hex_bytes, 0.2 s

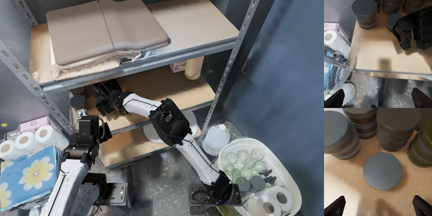R -277 783 558, -54 71 46, 65 0 76, 93. L -290 721 364, -30 70 65, 91 1 41, 94. Camera 1195, 0 83 56, 100 0 0

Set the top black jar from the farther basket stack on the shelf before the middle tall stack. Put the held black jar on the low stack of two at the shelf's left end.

7EB7FE8087F77FA7F50018008008007FE8077FE000
